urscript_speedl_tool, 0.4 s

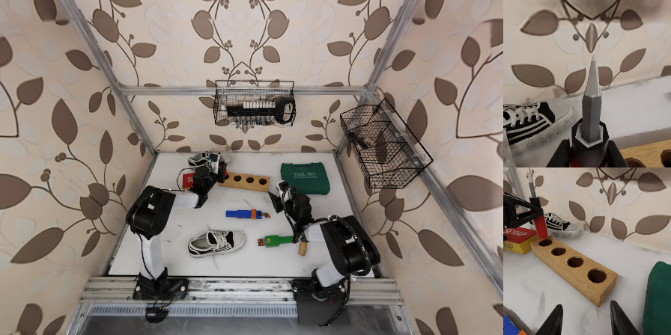R 94 774 493, -52 20 83, 85 0 53, 43. L -156 762 642, 36 19 91, 93 -1 -36, 30. Camera 912, -1 77 63, 100 1 0

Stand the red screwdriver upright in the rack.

speedl(in_tool([0.000, 0.000, 0.000, 0.00, 0.00, 0.00]), a=5) # right
rq_move(138) # right
speedl(in_tool([0.002, 0.000, 0.000, 0.00, 0.00, 0.00]), a=5) # left
rq_move(255) # left
